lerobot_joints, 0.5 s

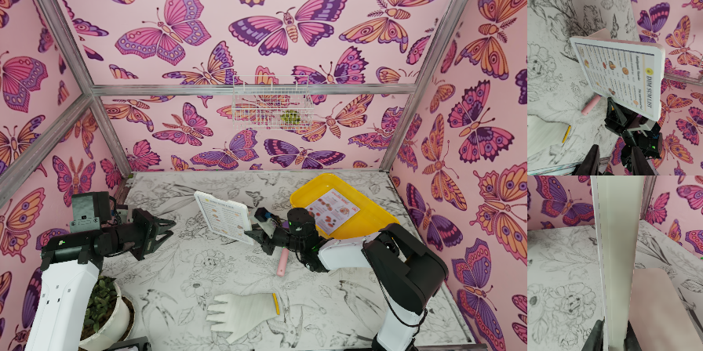R joints 37 102 44 41 -26 -13, 332 39 149, 42 87 -26, 91 -41 9, 12. L joints 10 57 61 -55 43 -55, 258 232 280, 57 -59 -57, 46 -34 82, 24. Camera -130 25 852, 70 -4 -71, -4 -100 2
{"right_j1.pos": 37.3, "right_j2.pos": 101.5, "right_j3.pos": 43.8, "right_j4.pos": 40.9, "right_j5.pos": -26.1, "right_j6.pos": -13.4, "right_grip.pos": 13, "left_j1.pos": 9.7, "left_j2.pos": 56.8, "left_j3.pos": 60.8, "left_j4.pos": -54.6, "left_j5.pos": 42.6, "left_j6.pos": -55.2, "left_grip.pos": 27}

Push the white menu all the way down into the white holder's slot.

{"right_j1.pos": 37.8, "right_j2.pos": 109.3, "right_j3.pos": 45.4, "right_j4.pos": 46.1, "right_j5.pos": -39.2, "right_j6.pos": 4.9, "right_grip.pos": 0, "left_j1.pos": 9.6, "left_j2.pos": 55.6, "left_j3.pos": 62.6, "left_j4.pos": -53.6, "left_j5.pos": 44.2, "left_j6.pos": -54.4, "left_grip.pos": 28}
